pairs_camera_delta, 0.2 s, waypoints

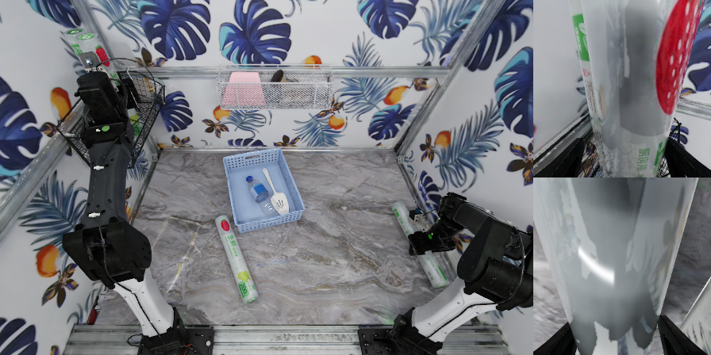R 534 251 813, 5 67 75, 99 -13 5, 71. L -434 -253 655, -47 -67 58, 88 -36 30, 75. Camera 808, 0 -63 -78

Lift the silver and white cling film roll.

R: position x=+0 y=+0 z=+0 rotation rx=+0.0 ry=+0.3 rz=-0.2 grip=-42 | L: rotation rx=+0.6 ry=+0.1 rz=+0.7 grip=+1
